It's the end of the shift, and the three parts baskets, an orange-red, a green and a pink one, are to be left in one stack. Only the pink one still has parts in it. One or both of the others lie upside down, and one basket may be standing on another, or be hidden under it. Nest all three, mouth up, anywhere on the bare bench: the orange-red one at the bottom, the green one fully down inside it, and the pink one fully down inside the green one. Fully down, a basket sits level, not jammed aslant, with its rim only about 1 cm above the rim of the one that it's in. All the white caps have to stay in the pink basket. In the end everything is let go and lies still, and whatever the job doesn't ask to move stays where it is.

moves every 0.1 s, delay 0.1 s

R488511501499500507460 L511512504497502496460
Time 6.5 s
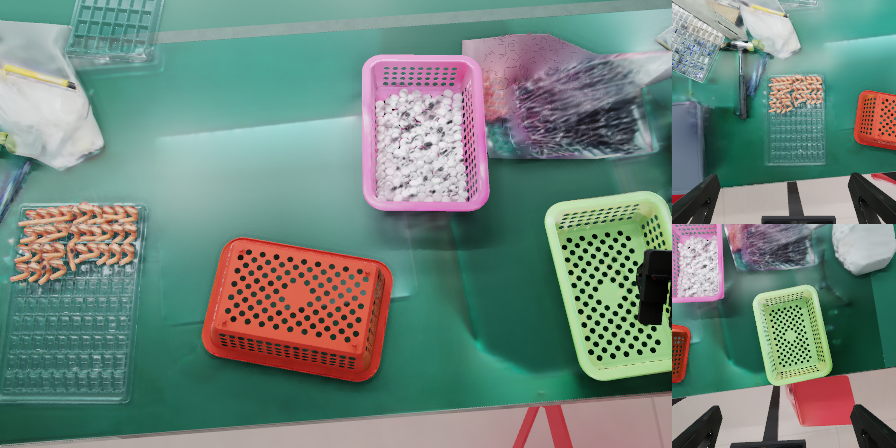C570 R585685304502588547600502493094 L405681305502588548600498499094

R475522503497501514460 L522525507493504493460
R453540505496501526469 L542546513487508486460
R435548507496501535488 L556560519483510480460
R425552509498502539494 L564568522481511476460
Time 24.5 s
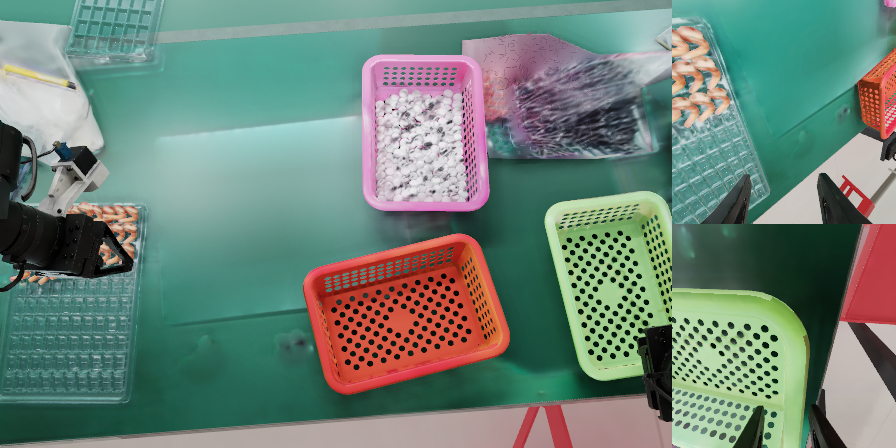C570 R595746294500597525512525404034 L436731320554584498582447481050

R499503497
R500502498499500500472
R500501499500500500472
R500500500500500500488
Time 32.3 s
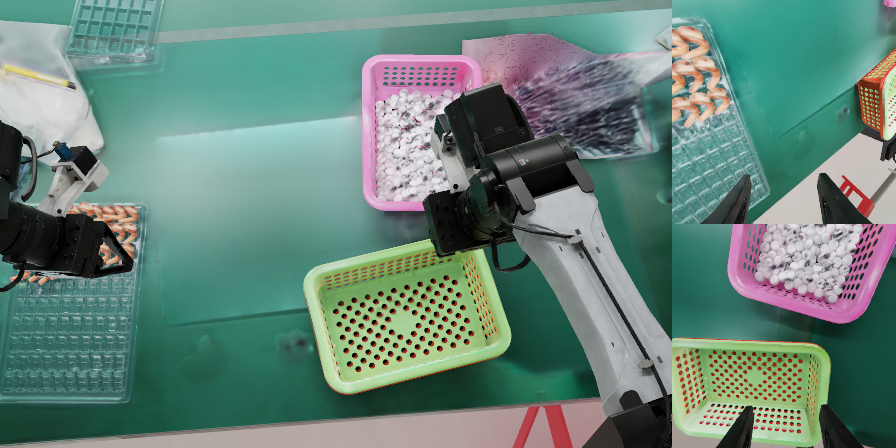C570 R530726332489597521597506522049 L436731320554584498582447481050

R455523590537518484500
R455520591539518485500
R465516578535516488500
R475511564531514490500
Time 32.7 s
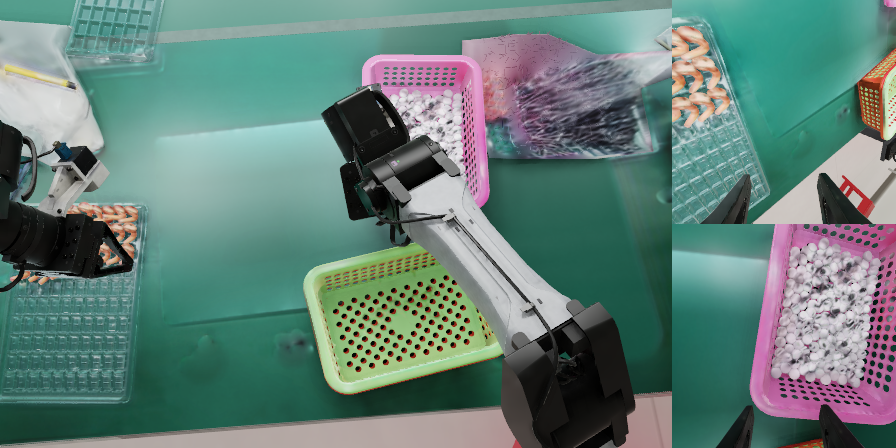C570 R513739355508588547598486511049 L436731320554584498582447481050

R491499543522511493500
R500489530517508496500
R504484520512506498500
R503486515509505499500
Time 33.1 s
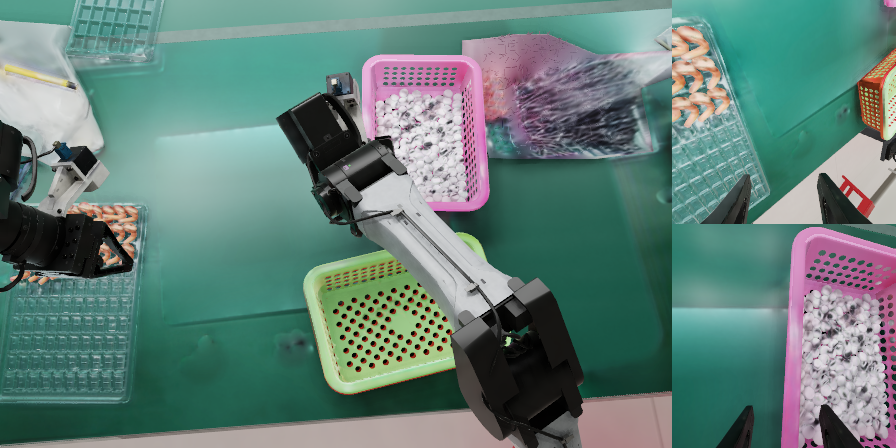C570 R510742363515580558598479503049 L436731320554584498582447481050

R503488512508504499500
R502489512507503499500
R502492509505502499500
R501495506503502500500
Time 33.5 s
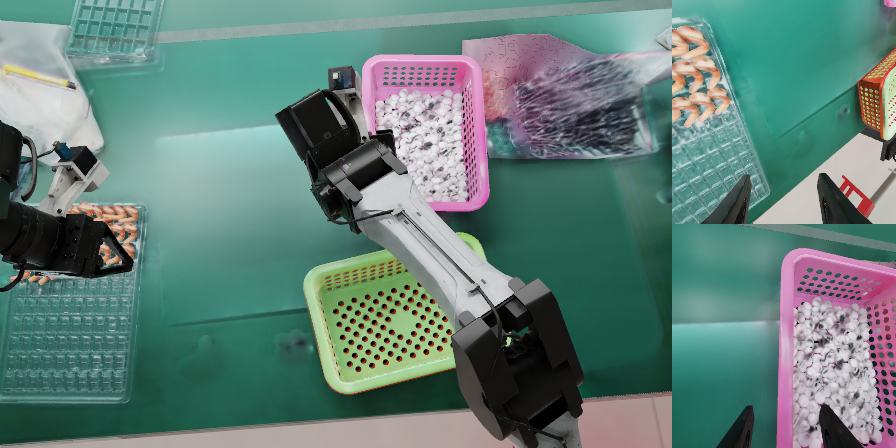C570 R511739365517577561598479500049 L436731320554584498582447481050

R501499504
R501503501
R501505500
R501505499
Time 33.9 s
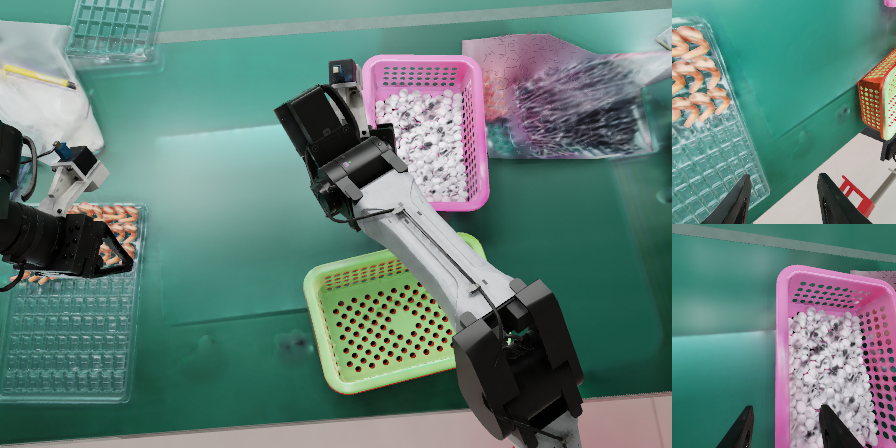C570 R511738366518576563598479498049 L436731320554584498582447481050

R500503499
hold
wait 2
R502508507
R504516514500500500500
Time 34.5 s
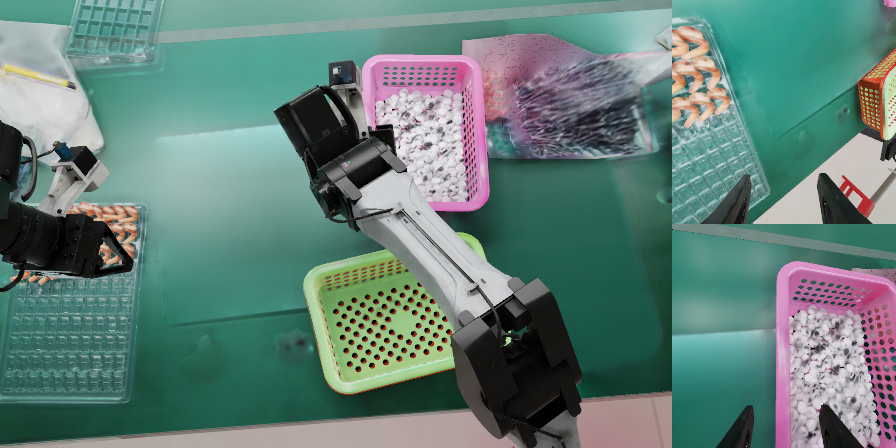C570 R510739366518576563598479498049 L436731320554584498582447481050

R504521518
R506523520
R503513515
R499503510
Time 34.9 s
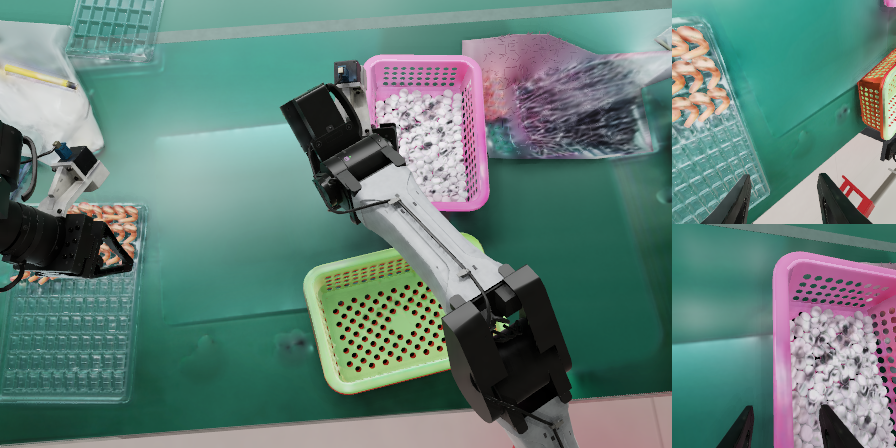C570 R513747371520576561597478496049 L436731320554584498582447481050

R495497505501497501484
R495495503501497501484
R495497502501497501491
R496499500
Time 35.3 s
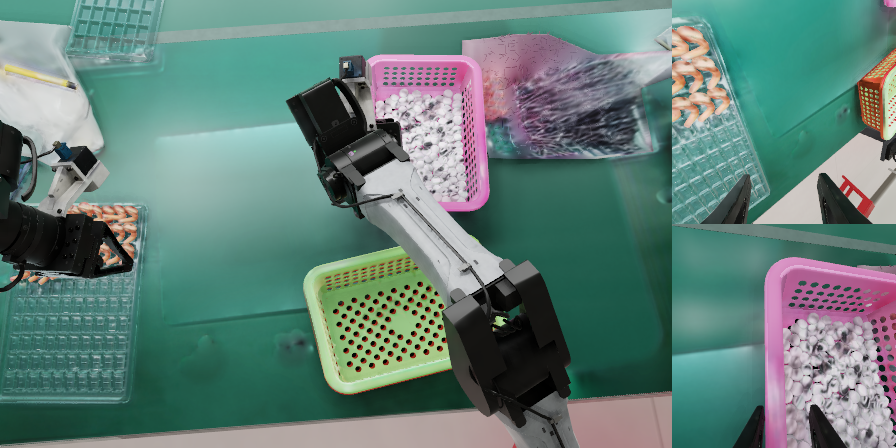C570 R514747372520576562597478495034 L436731320554584498582447481050

R496499500
R498500499
R499500498499499500472
R500500498499499500472
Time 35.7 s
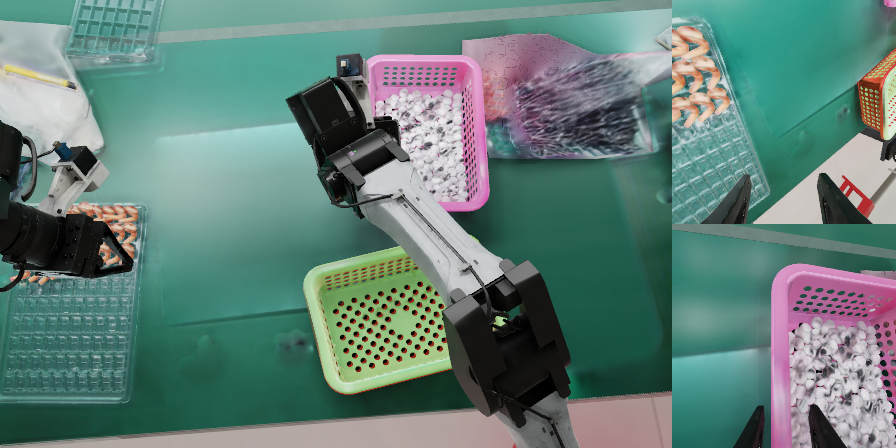C570 R513746373518575563598479497018 L436731320554584498582447481050

R500500498499500500488
R502500498
R502500498
R501500498
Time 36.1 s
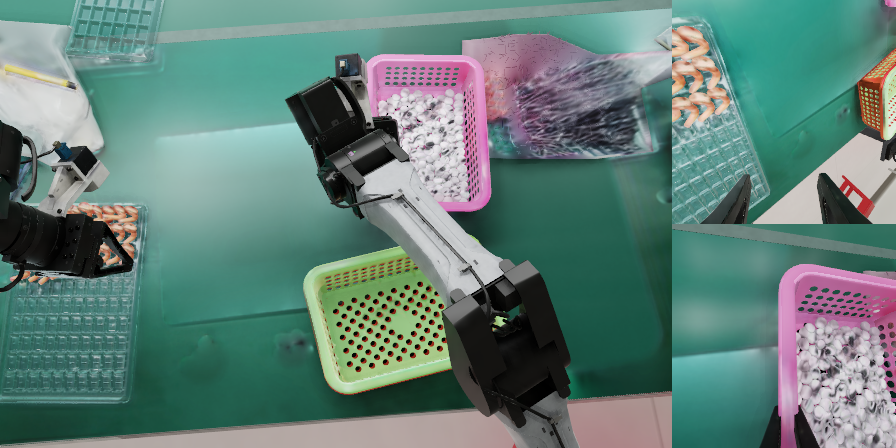C570 R512746373518576562598479498010 L436731320554584498582447481050

R501500498
R501500498
R501500498
R501500498
R502500498
R501500498
R501500498
R501500498
R501500498
hold
R501492499
R501484499
R500467498501497500491
R499451497502494500491
R496437491503482501491
R493423487506470502491
